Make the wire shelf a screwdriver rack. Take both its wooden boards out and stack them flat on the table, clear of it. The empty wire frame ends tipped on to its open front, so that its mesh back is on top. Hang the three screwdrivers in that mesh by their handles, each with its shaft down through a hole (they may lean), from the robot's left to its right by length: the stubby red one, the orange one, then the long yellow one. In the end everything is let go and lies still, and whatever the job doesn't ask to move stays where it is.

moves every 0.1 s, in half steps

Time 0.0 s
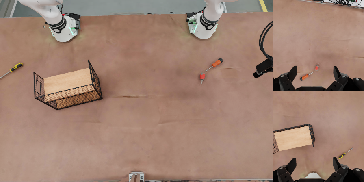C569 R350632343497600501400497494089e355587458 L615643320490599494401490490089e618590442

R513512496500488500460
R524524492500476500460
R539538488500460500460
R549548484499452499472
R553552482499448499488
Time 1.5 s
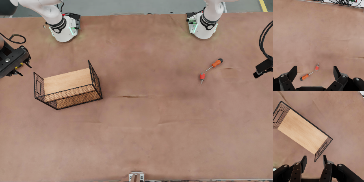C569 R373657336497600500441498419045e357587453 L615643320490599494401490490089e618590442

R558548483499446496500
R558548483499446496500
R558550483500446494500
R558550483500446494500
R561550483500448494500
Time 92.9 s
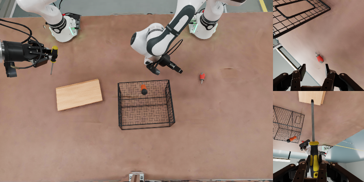C569 R406652354573560533457502590024e351588449 L559726370575563483465561571052e586604425

R605490454504506473490 L558500517498484523500
R587490459502506477490 L551496516497488517500
R588496457501506479490 L553496515497488517500
R594496454501506476490 L554498516498486520500
R602496451501508473490 L555500517498484523500
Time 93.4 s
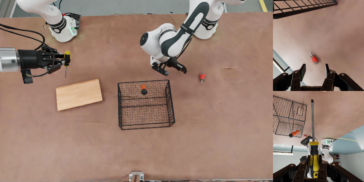C569 R418655350579552534460501592024e356589442 L564728371568572490451556567052e593600428

R585494457500506477490 L553496515497488517500
R587498456500506477490 L555494515496488518500
R591496454500506475490 L557496516498486520500
R599496449501508473490 L558500517498484523500
R583496455497506477490 L553496515499490516500
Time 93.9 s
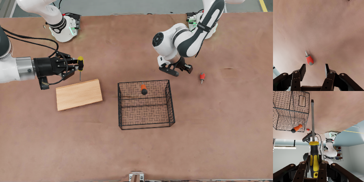C569 R434658345585541535463498593024e363593435 L572731372557582497434547558052e600595434

R584498453497506477490 L555496515499490516500
R590498450498506476490 L554498516500490520500
R599498449499508472490 L558502517500488523500
R583496455498506476490 L554498516500494517500
R584500453498508476490 L557496516500494517500
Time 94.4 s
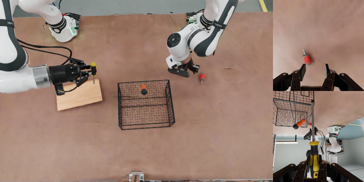C569 R448662340588531535465496593024e370597427 L578733372545589502422539549052e605592439

R587498450498508476490 L554498519500492520500
R595496447498510473490 L557500519500490523500
R578494453497508477490 L553498517500494517500
R583498452498508476490 L555498517500494517500
R588496449500510475490 L553500520499492518500
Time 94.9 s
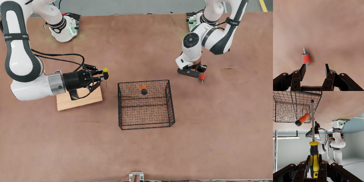C569 R460665336591523534466495594024e376602422 L584734372533594505413529541052e608590444

R595498444499510472490 L556502520500490523500
R577496452498510476490 L550500520500494517500
R568506455498510479490 L554502519499492518500
R557510455497510480490 L553502520499492518500
R553510457497510480490 L551504522500492520500
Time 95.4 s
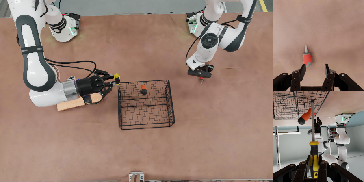C569 R473671332594513533468493594024e382609415 L592737373517598508405514529052e611589448

R543504458495510482490 L547500520499496516500
R530504463494508483490 L541500520499496513500
R521502467493508485490 L534498522497498511500
R514498469491508486490e491514480 L530498521499500510500
R511494472493508485490e488510483 L529498522500502508500
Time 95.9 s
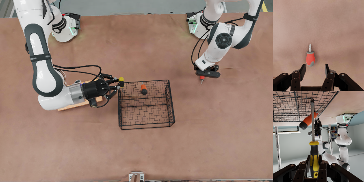C569 R477677331594512533468493594024e385613412 L597738373507599508402506521052e613588449

R509490470494510486490 L527498521500502508500
R507492470493508487490 L527498521500502508500
R505494472493508487490 L527498521499502507500
R507492473493508487490 L524496521499504507500
R508488474493508487490 L520496522499506504500
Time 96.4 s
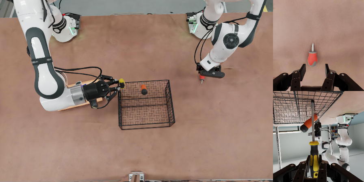C569 R477680331594511532468493595024e385614410 L600739373502600508401500517052e614588449

R509482473493508487490 L516494521499508501500
R509476473493508487490 L513492521500508500500
R509474473493508487490 L512492520500508500500
R508474472493508487490 L512492520500508500500
R507474473493508487490 L510494518500506500500
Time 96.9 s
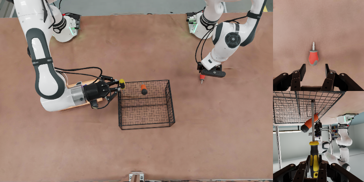C569 R477680330594510532469494595024e385615410 L601739374501600508402500519052e614588451

R507478476494508489490 L506494514
R504486484496506493490 L503496508
R503494491 L499498504
hold
L497502497
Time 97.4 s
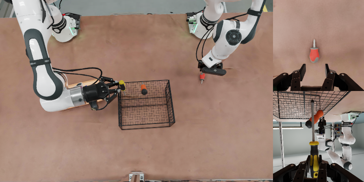C569 R478677327596507529471498596024e384615409 L602738376501600507402500520052e614587454

L497502497
hold
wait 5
L500502497
L500504497
L499504499
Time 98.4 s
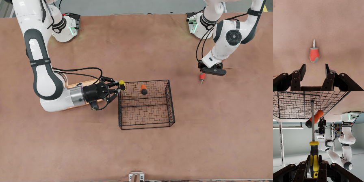C569 R478677327596507529471498596024e384615409 L602737376501600507402500520052e614587454

L499504499
L499504499
hold
hold
hold
hold
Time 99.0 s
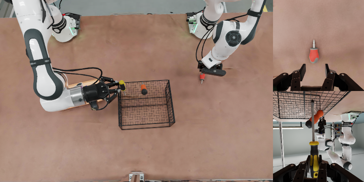C569 R478677327596507529471498596024e384615409 L601738376501600508402500520052e614587453

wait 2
R501504504
R503508506
R503510508
R504512510
R503510508
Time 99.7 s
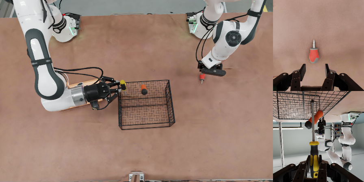C569 R479678328595507529471497596024e384615410 L601738376501600508402500520052e614587453

R500508506
R499506504
R497504503
R497508503
R499512501
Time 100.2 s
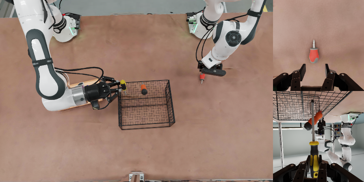C569 R479680328595507529471497596024e384615410 L601738376501600508402500520052e614587453

R499514501
R500516500
R501518499
R501518499
R500524500
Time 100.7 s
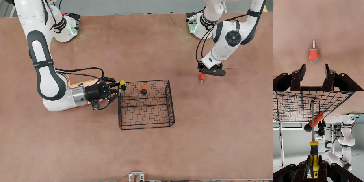C569 R478682328596507528472498596024e385615409 L601738376501600508402500520052e614587453

R500526500
R500520500
R501516499
R501514499
R501512499
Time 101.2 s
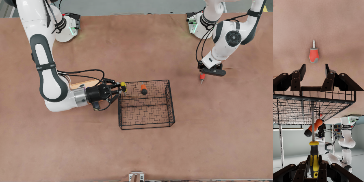C569 R478686329596508528472498596024e385617408 L601738376501600508402500520052e614587453

R501514499
R501514499
R501514499
R501514499
R501514499
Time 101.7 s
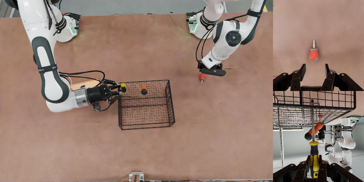C569 R478689329596508528472498596024e386618407 L601738376501600508402500520052e614587453

R503512497
R503514497
R504514499
R504514499
R504514499
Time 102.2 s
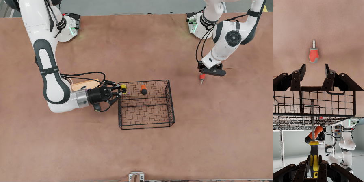C569 R478693329596508528472498596024e386620406 L601738376501600508402500520052e614587453

R504514499
R504512499
R504512499
R504514499
R504512499
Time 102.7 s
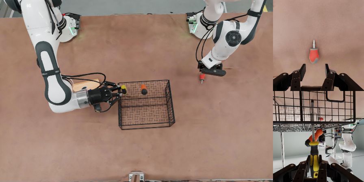C569 R478696329596508527473498596024e387621406 L601738376501600508402500520052e614587453

R506514497
R506514497
R506514497
R506514497
R504514499
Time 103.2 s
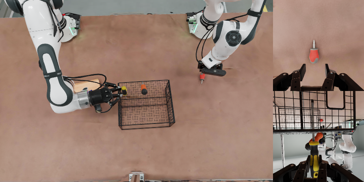C569 R478700329596509527473498596024e388623405 L601738376501600507402500520052e614587453

R503512497
R503512497
R503512497
R504510496
R504512496
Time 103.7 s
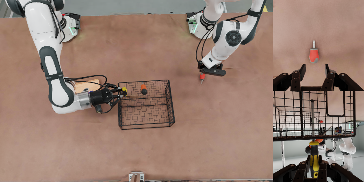C569 R478703329596509527473498596024e388624404 L601738376501600508402500520052e614587453

R504512496501496496490
R503510497501496496490
R503512497501496496490
R501512496501496496490
R501512496501496496490
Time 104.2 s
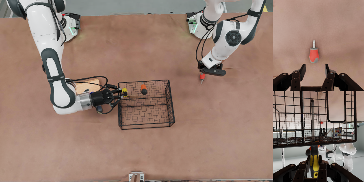C569 R478705329596509527473497596024e389626403 L601738376501600508402500520052e614587453

R500510497501496496490
R500510500
R500510500
R499508501
R499508501
R499508501
R499508501
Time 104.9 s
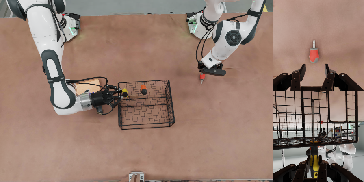C569 R479706328596508528472497596024e389627402 L601738376501600508402500520052e614587453

R499508501
R500508503
R500508503
R500508503
R500508503
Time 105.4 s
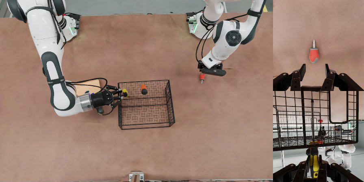C569 R478706328596506529471497596024e388629401 L601738376501600508402500520052e614587453

R500508503
R500508503500500503528 L504528490
R500508503500500503528 L511556480
R500508503500500503528 L510556481
R500506503500500503521 L508578489
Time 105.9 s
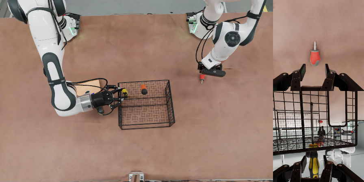C569 R478708329596506529471497596048e388629400 L602741375502600506402500520052e614588449

R500496500497500503507 L505594491
R472484489 L504592493
R444480480 L503586494
R418478476 L504562493
R409474479 L503540489
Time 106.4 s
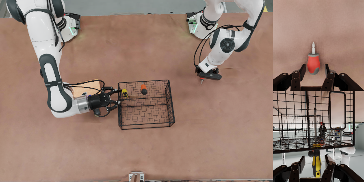C569 R472708325596507528472498596052e387629400 L602753376501600507402500520052e615592437

R418470487 L503524486
R445458500 L504514484503500500495
R470450508 L503514486503500500495
R486448514 L503514489
R489450517 L503514491
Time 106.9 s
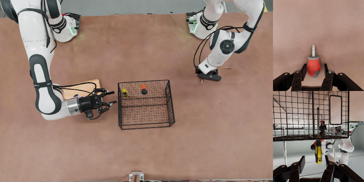C569 R465704322596507527473499596052e383628399 L602754375501600506402500520047e615592435

R489454517504496501500 L504514496
R488460519506498503500 L503510497
R485462519507498504500 L503506500
R485464519507498504500
R483464520507498504500 L500496503
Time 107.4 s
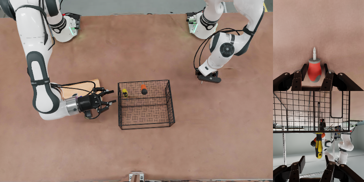C569 R465699321596507528472500596052e382626400 L603756374501600508402499520047e615594432

R483468520506498503500 L500496503
R485474521506498503500 L500496503
R485480521507498501500 L500494503
R486482523507498501500 L500494503
R488484521507498501500 L500494503
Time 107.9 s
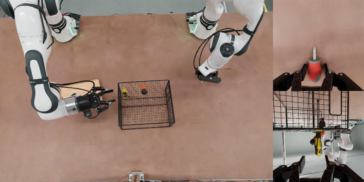C569 R464697322596506529471499596052e382625400 L603756374501600508402500520047e615594432

R489484517506500503500 L500494503
R492486511 L500494503
R497492509 L500494503
R501498504 L499494501
R504504501 L499496501499502499460
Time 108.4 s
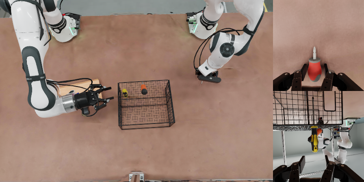C569 R462695324596506529471497596052e381622402 L603756374501600508402500520046e615594432

R504508499 L499496501499502499460
R504508496 L499498501500500500460
R501506493 L500500503500500500467
R501506493 L499500504500500500467
R501506493 L500500503500500500467
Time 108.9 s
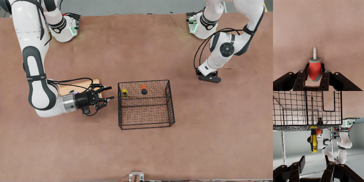C569 R462695325596507529471497596052e381622402 L603756374502600508402500521034e615594432

R501506493
R503506494
R503504494
R503504494
R504504496
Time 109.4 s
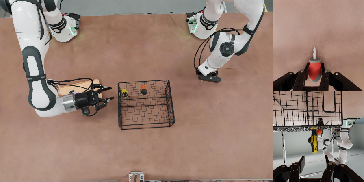C569 R462695324596507528472497596052e381622402 L603755374502600508402500521034e615593432

R504502496
R504502496
R503500497
R501498496
hold
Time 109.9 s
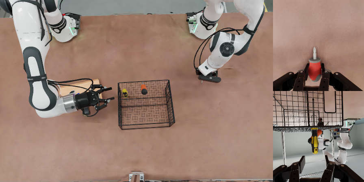C569 R463696324596507529471497596052e382622402 L603755374502600508402500521034e615593433

hold
hold
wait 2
L497468500
L497434500
L491398497503496503490
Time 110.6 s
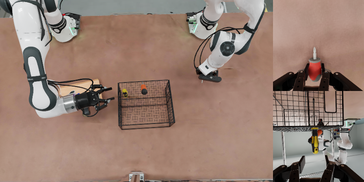C569 R463696324595507529471497596052e382622402 L603752374502600509402500520034e615592436

L484372493506494506490
L464372482514488514490
L446384470523482519490
L427402460530478526490
L417418451534476528490
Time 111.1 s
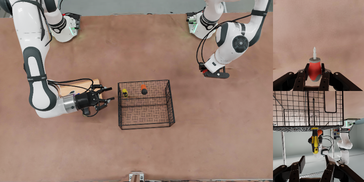C569 R463696324595507529471497596052e382622402 L596729372494598519401492507034e614588451

L413428446537476530490
L413434441537474530490
L414440437539470529490
L417442434542468529490
L417444434542468529490
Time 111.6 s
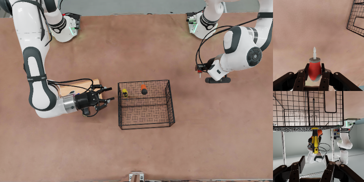C569 R463696324596507529471497596052e382622402 L581712367475589537403478486034e615590444

L418444432540468530490
L421446432540468530490
L422448431540468530490
L424454432540466530490
L425458431540466530490
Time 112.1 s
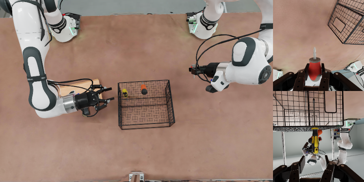C569 R463696324596507529472497596052e382622402 L567700360453574549413470461034e616594431

L427464432540468530490
L428468433540468530490
L429474432540468530490
L431480433540468530490
L432486435539468532490
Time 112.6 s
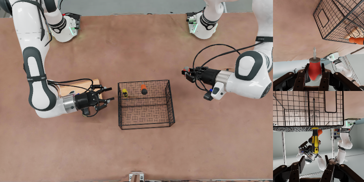C569 R463696324596507528472497596052e382622402 L554692353434554552427470438034e617600421

L434490436539468532490
L435494435539466532490
L437496436540466530490
L437498436540466530490
L439498436539468532490
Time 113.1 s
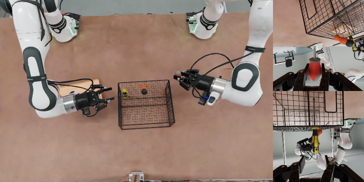C569 R463696324596507529472497596052e382622402 L541690346417531547446477419034e618606413

L439500436537466530490
L441502435537466530490
L442504433537464530490
L442508433539464529490
L451526439534466525490
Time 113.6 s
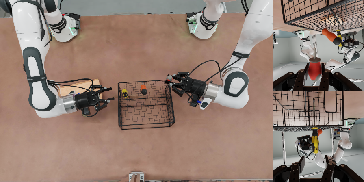C569 R463695324596507529472497596052e381622402 L529688339407507535464490407034e618612407

L462540447529470522490
L475542454521476515490
L489544459514482511490
L499540463509486508490
L502538466506488508490
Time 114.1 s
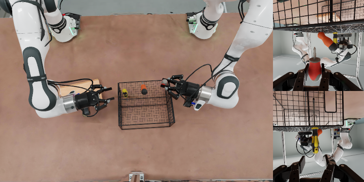C569 R463696324596507529472497596052e381622402 L524693337404499528472498404034e618616403

L504534465504488507490
L502534466502488507490
L502536466502490507490
L502536466499490507490
L502534466499490507490
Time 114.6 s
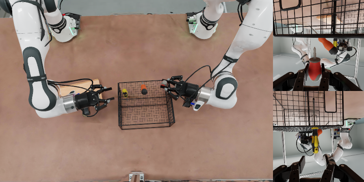C569 R463696324596507529472497596052e381622402 L525697337404498528472500404034e618617402

L502530463499490507490
L502526463496490507490
L502522463496490507490
L502520466496490507490
L502520466496490507490
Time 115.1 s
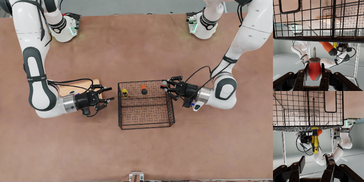C569 R463696324596507529472497596052e381622402 L525697337404498528472501404034e618618401

L502520466496490507490
L502518472499492507490
L501512479500494506490
L500506489
L499500496
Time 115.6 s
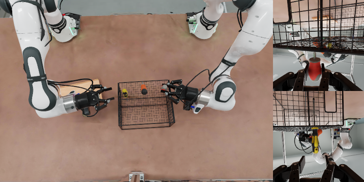C569 R463696324596507529472497596052e381622402 L525701333403495523477499403034e619622399

L499496501
L499494504
L499496504
L501496504
L501498504
L501498504
L501498504
L501498504
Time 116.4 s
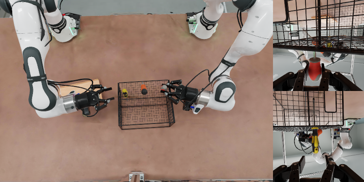C569 R463696324596507529472497596052e381622402 L525700332403495523477498403034e619622398

L501498504
L501500504
L503502506
L501502504
L501502504
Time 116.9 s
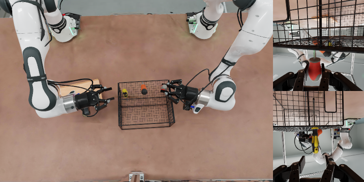C569 R463696324596507529472497596052e381622402 L525700333403495523477498403034e619621399

hold
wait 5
L498498493
L498498487500502500490
L500498486
L500498486
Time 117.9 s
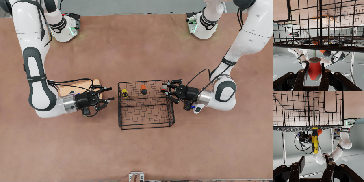C569 R463696324596507529472497596052e381622402 L525700332403496523477499403034e619621399

L498500487
L498500490
L497502492
L497510494
L499516496
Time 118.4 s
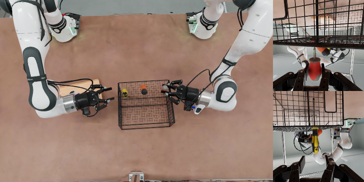C569 R463696324596507529472497596052e381622402 L525699331403496523477499403034e619621399

L499522499
L499526499
L499528499
L499526499
L501528499
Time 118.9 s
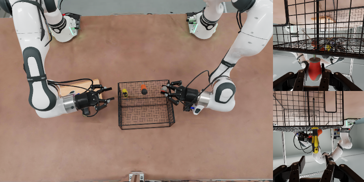C569 R463696324596507529472497596052e381622402 L525702331403496523477500403034e619623398

L501528499
L500528500
L500528500
L499530501
L500530503
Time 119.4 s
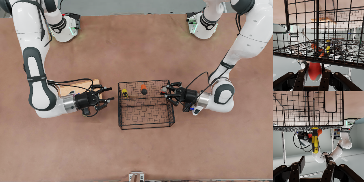C569 R463696324596507529472497596052e381622402 L525705331403495522478501403034e619625396

L500532503494504500490
L500532503494504500490
L500532503494504500490
L501526504494504500490
L501522504493504499490
